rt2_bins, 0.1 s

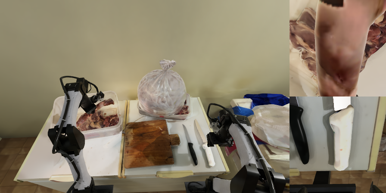R 200 -366 152, 1 -1 -100, -2 -100 1, 64. L 430 354 207, 17 4 -98, -70 -70 -15, 29. Camera -89 6 886, 68 0 -74, -3 -100 -3

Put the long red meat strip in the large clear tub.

0 128 128 128 128 128 128 78 132 135 125 128 127 131 255
